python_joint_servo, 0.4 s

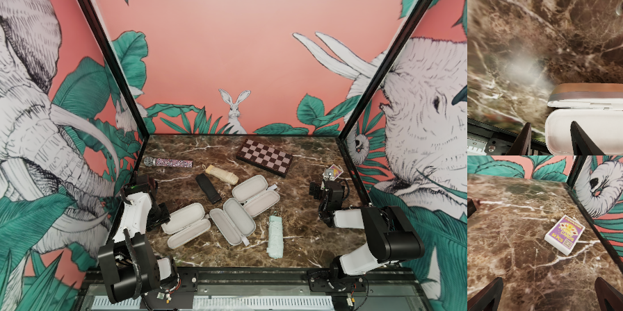R joints 3 88 22 40 22 -3, 373 -352 73, 83 -35 -43, -28 -93 22, 93. L joints 18 73 49 -66 -1 -13, 181 362 77, -2 0 -100, 50 -87 -1, 41. Camera -129 87 894, 63 -2 -78, 0 -100 2
right.servo_j([0.044, 1.543, 0.382, 0.704, 0.386, -0.051])
right.gripper.move(0.093)
left.servo_j([0.305, 1.279, 0.850, -1.148, -0.015, -0.223])
left.gripper.move(0.041)

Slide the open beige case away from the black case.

left.servo_j([0.327, 1.331, 0.709, -0.934, -0.015, -0.157])
left.gripper.move(0.040)
